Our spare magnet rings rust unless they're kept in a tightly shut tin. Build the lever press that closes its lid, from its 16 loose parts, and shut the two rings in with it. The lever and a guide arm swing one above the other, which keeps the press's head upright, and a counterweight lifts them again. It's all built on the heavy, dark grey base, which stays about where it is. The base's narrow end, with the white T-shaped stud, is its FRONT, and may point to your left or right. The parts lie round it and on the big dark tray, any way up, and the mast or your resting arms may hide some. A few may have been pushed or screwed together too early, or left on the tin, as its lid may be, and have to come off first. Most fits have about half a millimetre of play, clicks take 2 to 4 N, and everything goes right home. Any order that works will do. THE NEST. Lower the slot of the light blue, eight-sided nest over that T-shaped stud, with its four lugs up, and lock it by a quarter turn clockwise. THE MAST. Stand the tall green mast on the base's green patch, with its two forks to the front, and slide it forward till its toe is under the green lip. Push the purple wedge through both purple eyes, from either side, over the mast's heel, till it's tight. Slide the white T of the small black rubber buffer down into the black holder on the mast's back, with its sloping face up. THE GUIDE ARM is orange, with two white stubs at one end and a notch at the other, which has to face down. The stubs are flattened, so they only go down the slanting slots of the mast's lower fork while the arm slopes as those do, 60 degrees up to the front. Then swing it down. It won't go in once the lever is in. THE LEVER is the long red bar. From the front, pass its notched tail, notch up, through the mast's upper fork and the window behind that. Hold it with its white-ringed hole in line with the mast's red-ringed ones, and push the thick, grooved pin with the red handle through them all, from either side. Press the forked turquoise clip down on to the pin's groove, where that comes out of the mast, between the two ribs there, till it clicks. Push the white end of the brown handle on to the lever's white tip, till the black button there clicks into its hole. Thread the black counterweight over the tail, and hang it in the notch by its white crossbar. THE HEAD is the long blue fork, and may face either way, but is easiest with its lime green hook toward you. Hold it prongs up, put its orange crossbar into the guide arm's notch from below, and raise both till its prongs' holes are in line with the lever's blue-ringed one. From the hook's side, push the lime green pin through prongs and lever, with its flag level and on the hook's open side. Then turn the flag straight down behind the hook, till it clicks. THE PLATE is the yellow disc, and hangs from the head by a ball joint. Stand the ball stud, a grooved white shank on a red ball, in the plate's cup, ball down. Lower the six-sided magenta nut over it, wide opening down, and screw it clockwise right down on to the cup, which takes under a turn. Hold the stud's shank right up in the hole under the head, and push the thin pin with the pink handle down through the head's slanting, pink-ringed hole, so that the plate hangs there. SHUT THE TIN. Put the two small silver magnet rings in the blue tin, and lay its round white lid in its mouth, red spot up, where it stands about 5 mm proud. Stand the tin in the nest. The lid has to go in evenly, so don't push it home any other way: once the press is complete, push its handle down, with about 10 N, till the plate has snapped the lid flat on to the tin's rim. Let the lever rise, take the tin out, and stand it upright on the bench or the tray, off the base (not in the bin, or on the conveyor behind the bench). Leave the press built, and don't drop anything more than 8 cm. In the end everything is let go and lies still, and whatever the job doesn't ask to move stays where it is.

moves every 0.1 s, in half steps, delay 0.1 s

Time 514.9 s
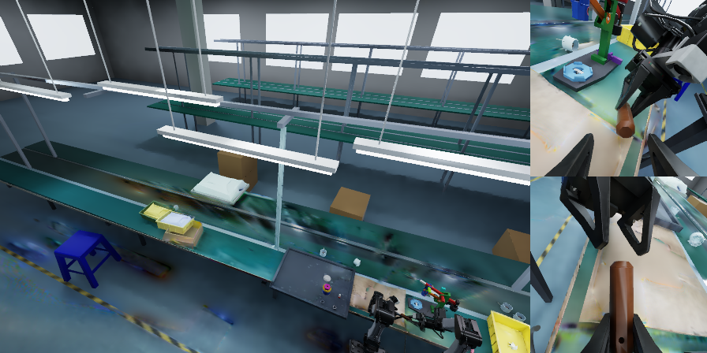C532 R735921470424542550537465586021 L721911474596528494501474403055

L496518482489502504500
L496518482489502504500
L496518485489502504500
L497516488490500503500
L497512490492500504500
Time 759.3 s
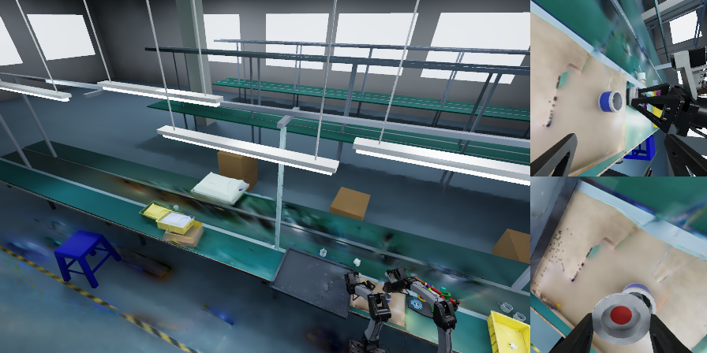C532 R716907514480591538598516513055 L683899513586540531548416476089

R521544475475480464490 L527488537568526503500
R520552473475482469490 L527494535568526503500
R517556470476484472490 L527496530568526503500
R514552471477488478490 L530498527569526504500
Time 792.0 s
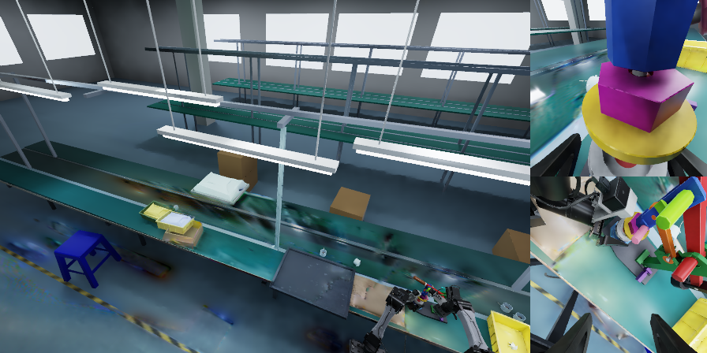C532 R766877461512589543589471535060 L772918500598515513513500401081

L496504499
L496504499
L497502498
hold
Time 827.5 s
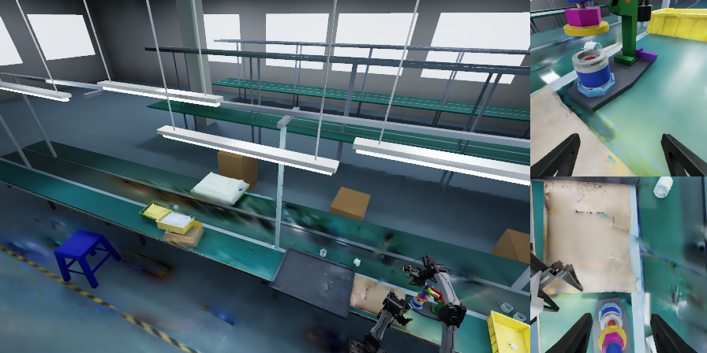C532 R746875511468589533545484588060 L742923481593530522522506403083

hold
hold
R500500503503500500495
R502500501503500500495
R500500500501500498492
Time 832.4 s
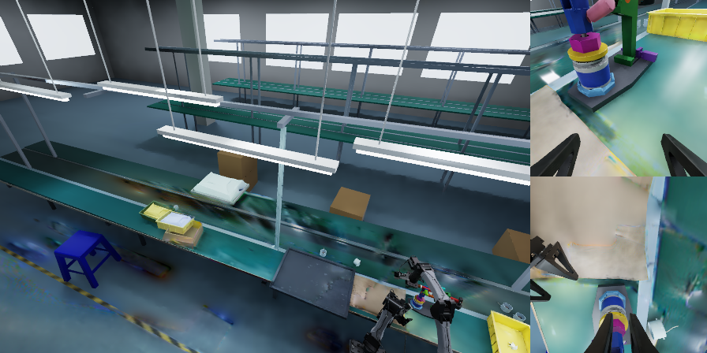C532 R746893511495599515539488591018 L742923481593530522522506403083

R509556482479502485490
R509560482478502486490
R507560480478502489490
R507562478477500491490
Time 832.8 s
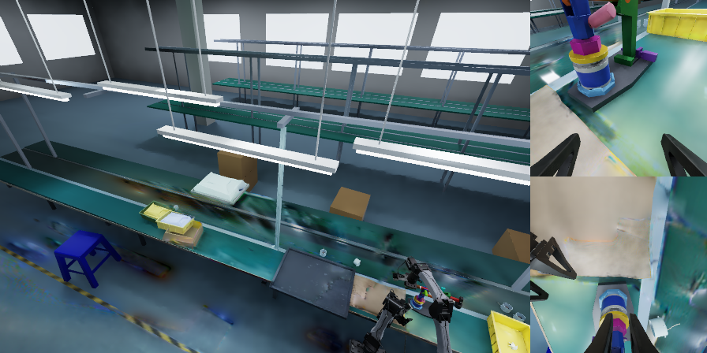C532 R746896510501599511539489591018 L742923481593530522521506403083

R505566476476500492490
R505572474474502491490
R505570474473502493490
R503576472473502493490
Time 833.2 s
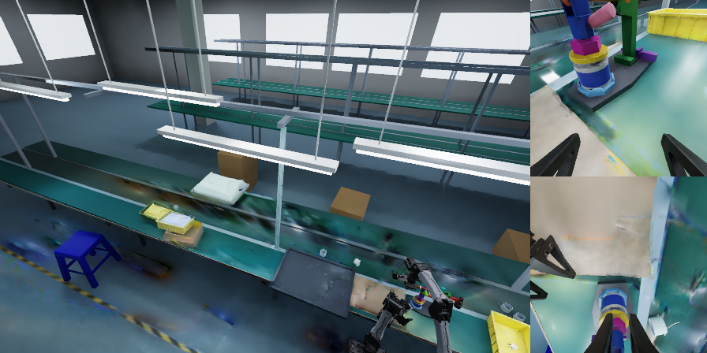C532 R746896510502599511539489592018 L742923481593530522521506403083

R504580471470500493490
R503586470469500492490
R504590468468500493490
R504590468468502493490
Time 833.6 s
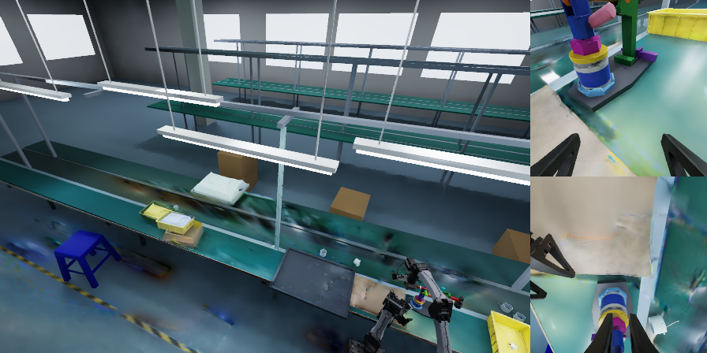C532 R747897510503599511539489592018 L742923481593530522521506403083

R501588468468502496490
R501588468468502496490
R501588468468500496490
R501588468468500496490
R501588468468500496490
R501588468468502496490
R501588468468502496490
R501588468468502496490
R501588468468500496490
R501588468468500496490
R501588468468500496490
R501588468468502496490
R501588468468502496490
R501588468468502496490
R500500500500500500490
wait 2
R502506497
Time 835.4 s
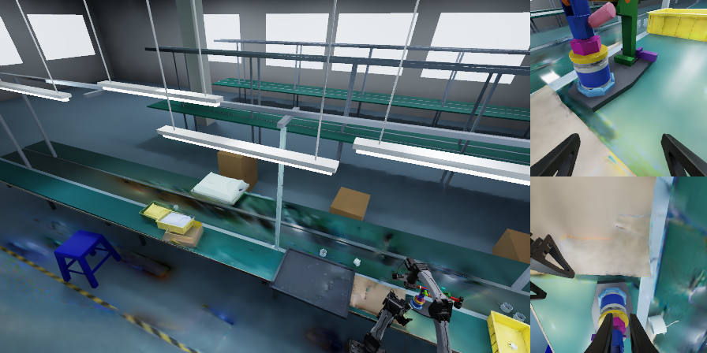C532 R746896511503599511539489591017 L742923481593530522521506403083

R502506497
R516528482486500492490
R528548469475500487490
R528548469475500487490
R536564462469500482490
R538578456463500480490
R540588452459500478490
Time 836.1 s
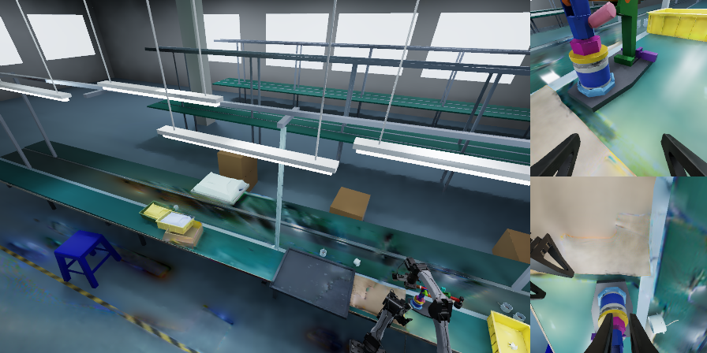C532 R747897511504599511539488591017 L742923481593530522521506403083

R537586453460498480490
R537594450455498480490
R539600447454498478490
R540606445451498479490
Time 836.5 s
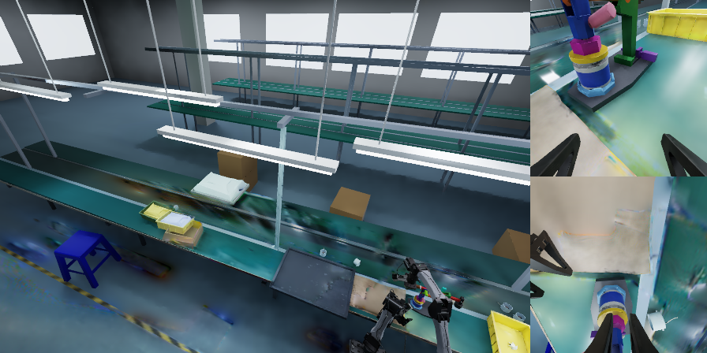C532 R747897510507599510539488591017 L742923481593530522521506403083

R542610444450498480490
R543614445450498480490
R544618443447498481490
R546624442445498480490
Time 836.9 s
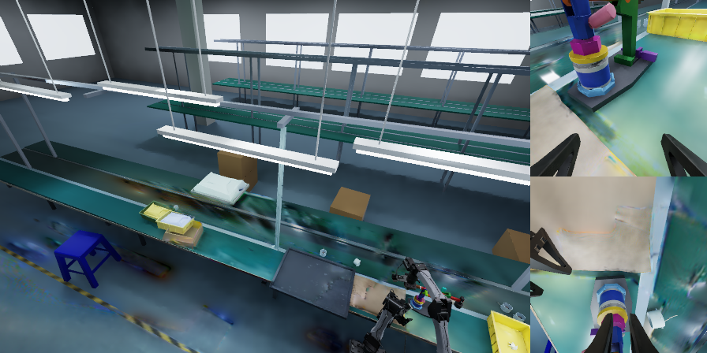C532 R748898510509599509538488592017 L742923481593530522521506403083

R546620442447498481490
R543606445452500484490
R542604446453500486490
R542604446453500486490
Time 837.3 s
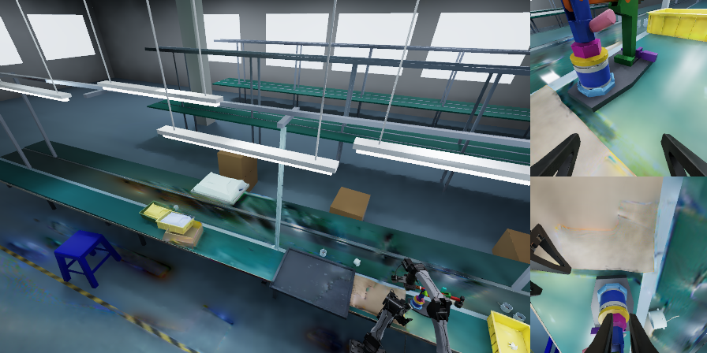C532 R748900510511599507538490592017 L742923481593530522521506403083

R543606445453500486490
R542604446453500486490
R542604446453500486490
R542604446453500486490
R542604446453500486490
R542604446453500486490
R542604446453500486490
R542604446453500486490
R542604446453500486490
R542604446453500486490
R542604446453500486490
R542604446453500486490
R500500500500500500490
hold
R502508497
R509510494
R512510494495502496490
R512510494495502496490
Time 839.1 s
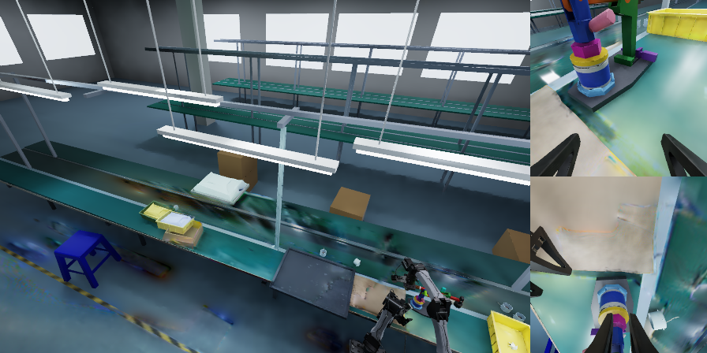C532 R748899510510599507538489592017 L742923481593530522521506403083

R508504496499502502508
R504498498501502508500
R500490497503502512500
R496484495506502519500
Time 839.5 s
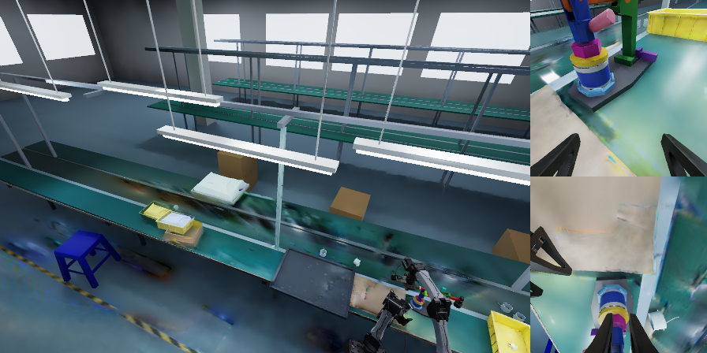C532 R748899510509599507538490592017 L742923481593530522521506403083

R494472495508502523500
R494462495511502526500
R494448498515502526500
R495434496519502529500
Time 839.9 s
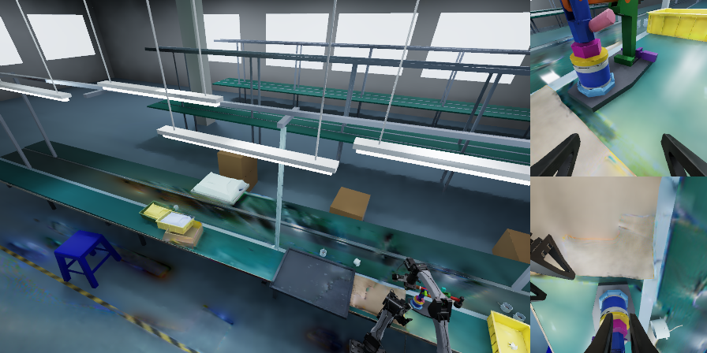C532 R746898511500600509539491592017 L742923481593530522521506403083

R498424496521502528500
R501420496521502528500
R505422494521502525500
R509424492519504524500
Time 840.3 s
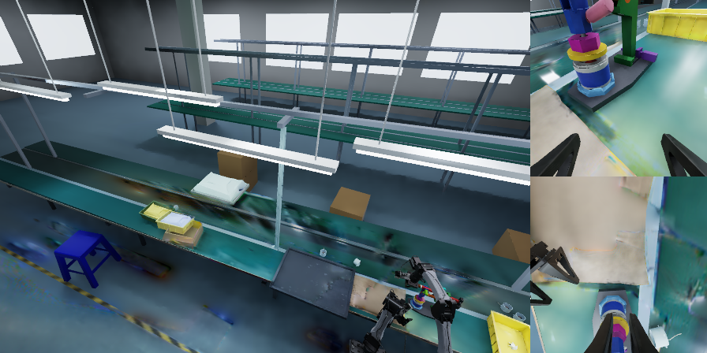C532 R745891511487598517540490591017 L742923481593530522521506403083

R512428491519504521500
R514434491517504517500
R514440491515504513538
R516448489512506511538
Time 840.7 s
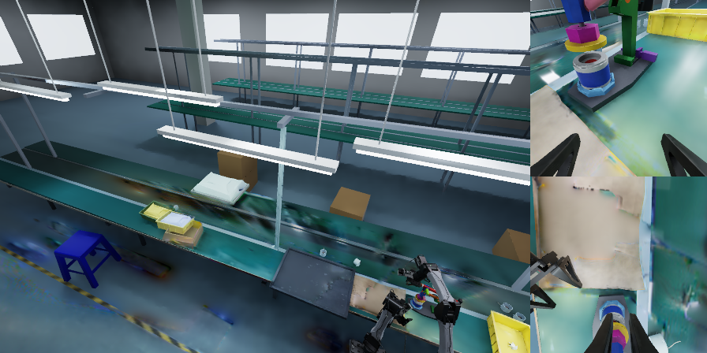C532 R745885511476594523541488590026 L742923481593530522521506403083

R513448490513504510521
R504446488514502511500
R500444487514500511500
R501446488513500510500
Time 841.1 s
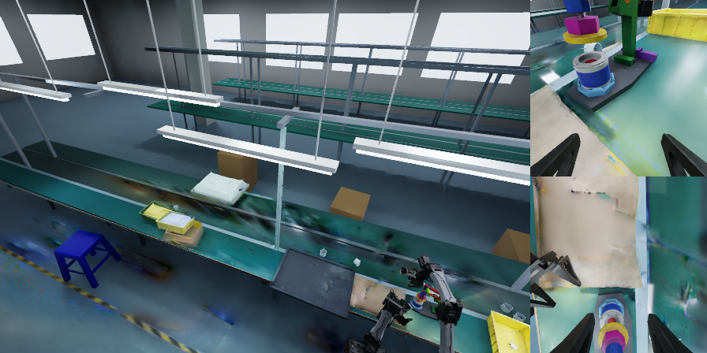C532 R747883511474593525544488589055 L742923481593530522521506403083

R500456490511500508500
R499460492511500506500
R503450490514502505500
R508440486516504502500
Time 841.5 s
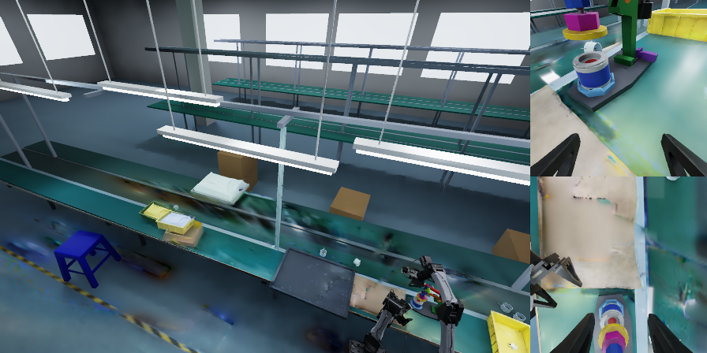C532 R748882511472592527544488589055 L742923481593530522521506403083

R513430485522506501500
R516424485523508499500
R516422482526508499500
R517418480527510497500
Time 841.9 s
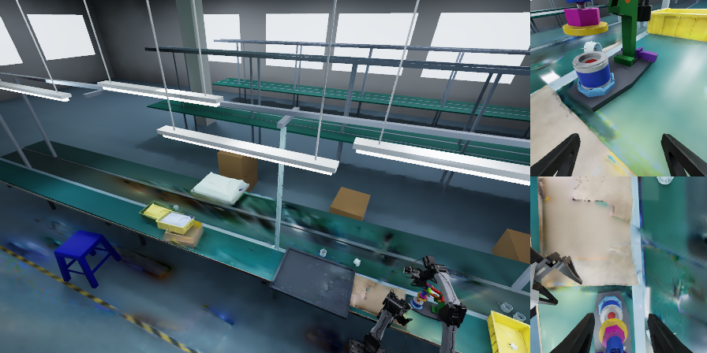C532 R749877509472591531545484588055 L742923481593530522521506403083

R520414473528510496500
R523408469531512495500
R523408465531512495500
R522412464529514494500
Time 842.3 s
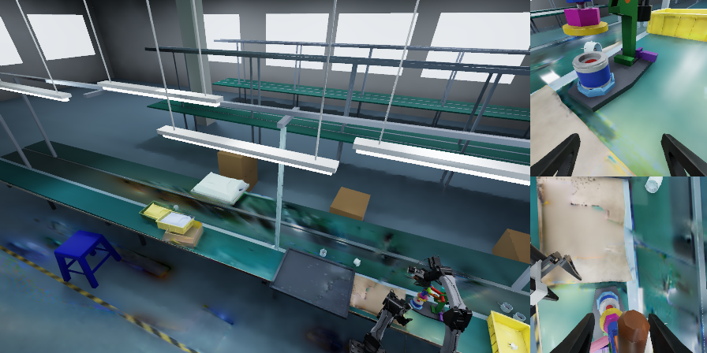C532 R751868505474588540547476585055 L742923481593530522521506403083

R518432476524512495500
R514452488518510496500
R514468498512510497500
R514476501510510497500
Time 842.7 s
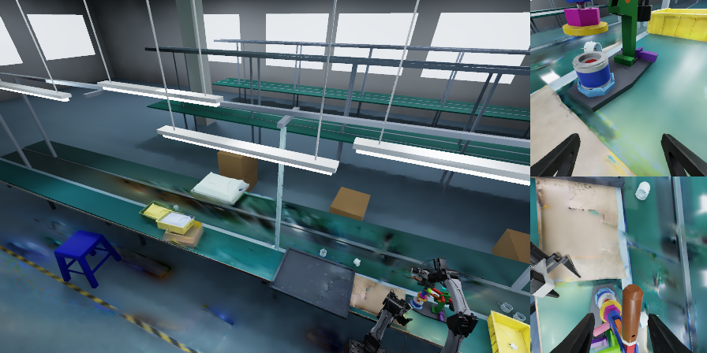C532 R752861501476585546548469582055 L742923481593530522521506403083

R513474500510510497500
R513474500511508498500
R511476498508508499500
R508478496508506499500
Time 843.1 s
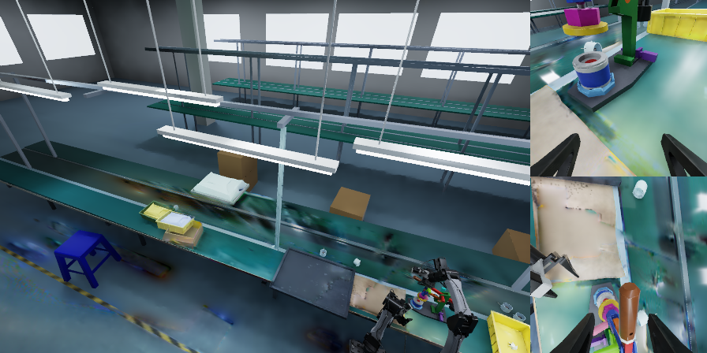C532 R753861502477585548550468581055 L742923481593530522521506403083

R504484498506502499500
R500492500
hold
hold
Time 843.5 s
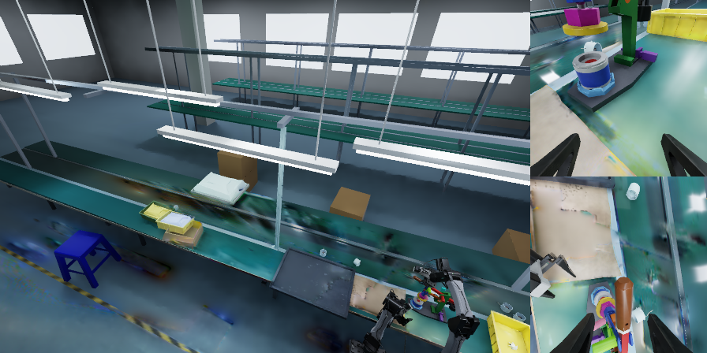C532 R754858501479583551551465578055 L742923481593530522521506403083

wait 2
L510482507501504496500
L518464516502506494500
L535458541500506487500
L548458563499506482500
L541476565495504484500
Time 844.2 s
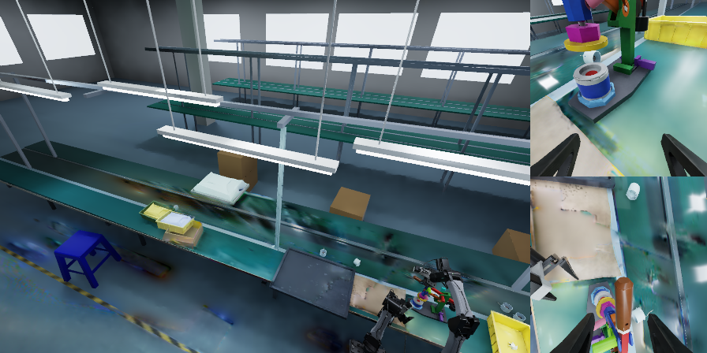C532 R754858501479583551551465578055 L746918483595525520519507402083

L534508555488504489500
L529524541488504493500
L529520539488502493500
L522510531492502494500
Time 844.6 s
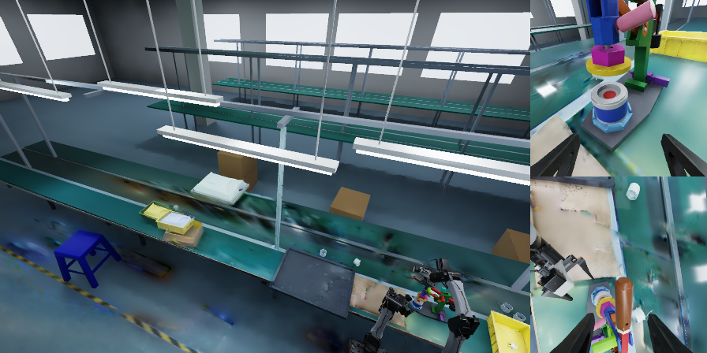C532 R754858501479583551551465578055 L752916492596519519518504402083

L521508525495502494500
L520512520495500496500
L521514518
L521512515495500496500
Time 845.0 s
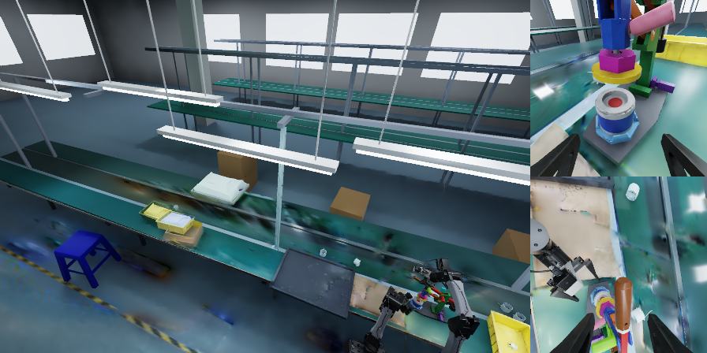C532 R754858501479583551551465578055 L755916495597517518517503402083

R500504500 L519512511
R500504500 L519518511
L520516510
L524514511
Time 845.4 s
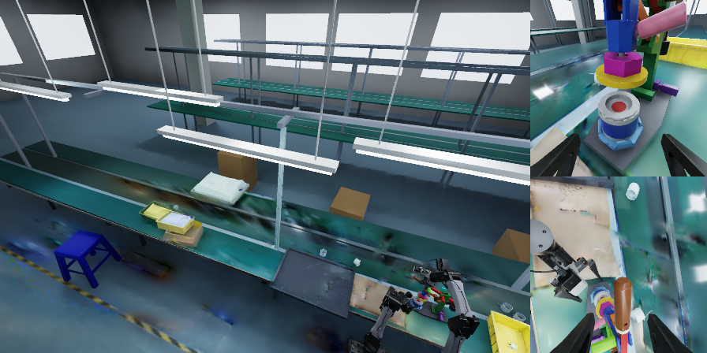C532 R754858501479583551551465578055 L756916496597515518518502402083

L520516507
L514520505
L509522504
L508522506
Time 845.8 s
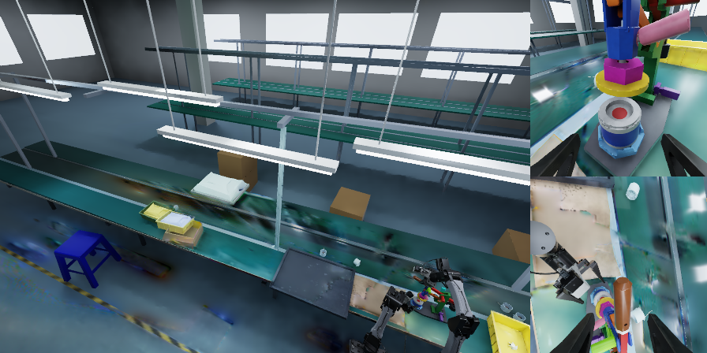C532 R754858502479583551551465578055 L758915497598514517517503401083

L508522506
L508522506
L506520505
L505510504
L502502504
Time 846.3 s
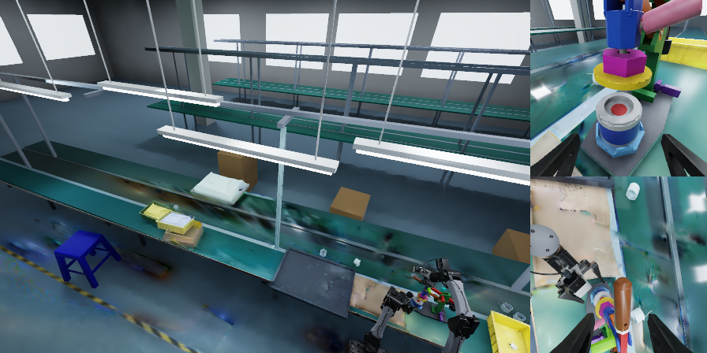C532 R754858502479583551551465578055 L759917497597515517517501401083

L501500506
L499502504
hold
hold
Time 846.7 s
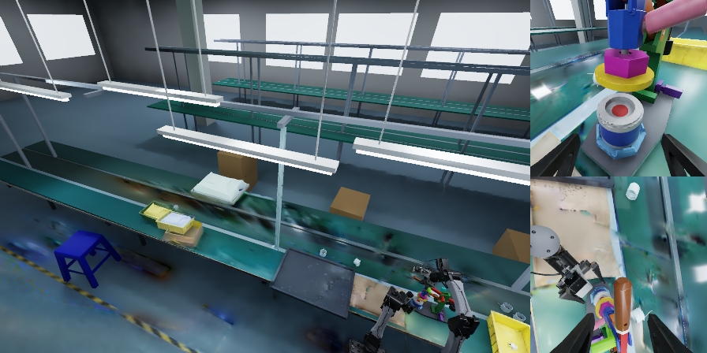C532 R754858502479583551551465578055 L759917497597515517517500402083

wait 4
L506502502
L512504504
L516504505
L519504501
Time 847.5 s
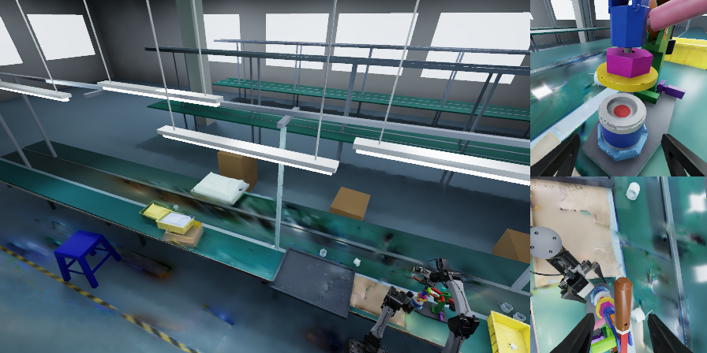C532 R754858501479583551551465579055 L760918498597515518518501402083

L519504501
L519506501
L517508500
L517510500
